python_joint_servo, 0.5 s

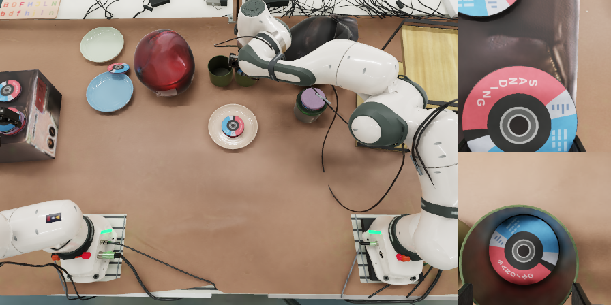R joints 28 61 18 -54 -23 117 51, 641 -37 83, 10 -1 -99, -6 -100 0, 89. L joints 14 -11 24 -146 7 134 26, 346 793 196, 0 0 -100, 12 -99 0, 88. Camera -37 23 1038, 32 1 -95, 0 -100 -2
right.servo_j([0.494, 1.065, 0.314, -0.949, -0.404, 2.050, 0.885])
right.gripper.move(0.089)
left.servo_j([0.247, -0.198, 0.423, -2.545, 0.118, 2.344, 0.446])
left.gripper.move(0.088)

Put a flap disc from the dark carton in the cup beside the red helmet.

right.servo_j([0.459, 0.928, 0.332, -1.131, -0.393, 2.084, 0.930])
left.servo_j([0.248, -0.218, 0.419, -2.539, 0.124, 2.315, 0.445])
left.gripper.move(0.071)
